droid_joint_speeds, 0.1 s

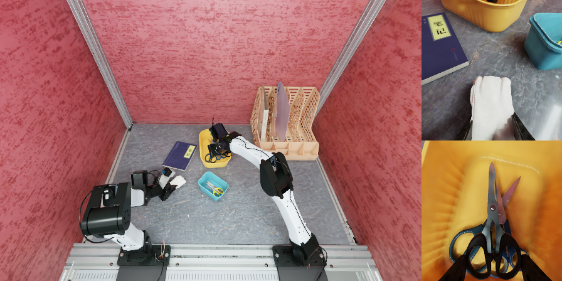R joints 35 140 120 -43 7 14, 487 14 56, 44 17 -88, 34 -94 -1, 57. L joints 8 90 20 20 46 35, 297 226 33, 54 -65 -54, -73 -68 9, 37. Camera -125 58 885, 64 -1 -77, 0 -100 2

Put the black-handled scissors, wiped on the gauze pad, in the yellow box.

[0.00, 0.00, 0.00, 0.00, 0.00, 0.00, 0.83, 0.02, 0.18, -0.03, 0.19, -0.01, 0.12, 1.00]
